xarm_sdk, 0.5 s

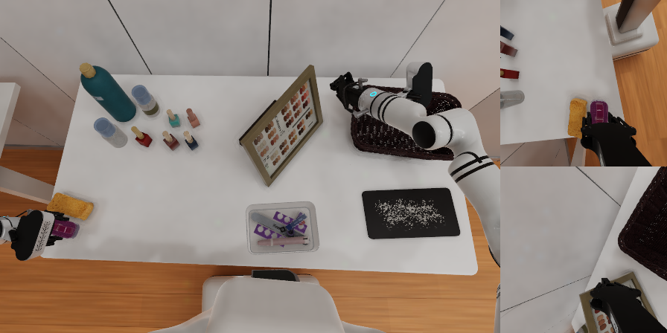R 588 -182 170, 68 36 -64, -57 -30 -77, 0. L 217 540 61, 14 -3 -99, -97 20 -14, 44. Camera 145 4 850, 31 4 -95, 3 -100 -3
right.set_servo_cartesian([588.2, -181.7, 170.5, -129.8, 0.0, -62.4])
right.set_gripper_position(0)
left.set_servo_cartesian([217.4, 539.9, 60.6, -172.0, -0.2, -102.0])
left.set_gripper_position(608)

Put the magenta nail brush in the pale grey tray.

right.set_servo_cartesian([588.2, -181.8, 170.6, -129.8, 0.0, -62.4])
left.set_servo_cartesian([220.5, 470.8, 74.1, -172.8, -0.3, -99.9])
left.set_gripper_position(0)
